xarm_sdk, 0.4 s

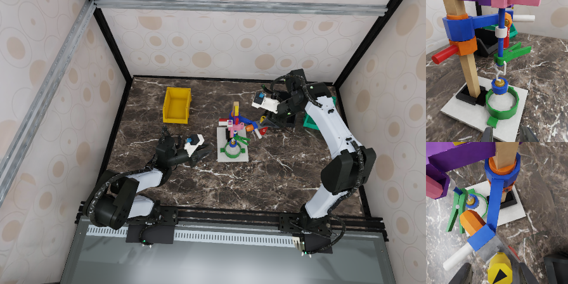R 345 -121 228, 12 52 -84, 97 -25 -2, 42. L 253 95 143, 44 -87 -23, -89 -45 0, 26. Camera -156 48 978, 46 3 -89, 5 -100 0
right.set_servo_cartesian([344.8, -121.3, 228.2, -179.0, -32.5, 74.7])
right.set_gripper_position(380)
left.set_servo_cartesian([253.0, 94.6, 143.1, 179.5, -77.0, -62.5])
left.set_gripper_position(233)

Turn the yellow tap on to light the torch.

right.set_servo_cartesian([349.8, -120.0, 225.2, -180.9, -32.5, 75.0])
right.set_gripper_position(382)
left.set_servo_cartesian([253.0, 94.8, 143.2, 180.0, -77.1, -63.0])
left.set_gripper_position(240)
